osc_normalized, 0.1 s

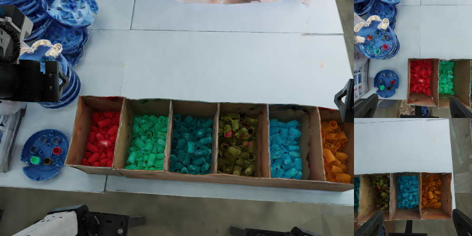R 277 -303 372, 50 1 -87, 2 -100 -1, 94. L 272 301 375, 49 -1 -87, 1 -100 1, 94. Camera 60 -3 784, 35 7 -93, 10 -99 -4

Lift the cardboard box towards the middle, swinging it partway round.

[-0.010, 0.047, -0.026, 0.000, -0.005, -0.004, -0.90, 0.000, 0.000, 0.000, 0.000, 0.000, 0.000, -1.00]
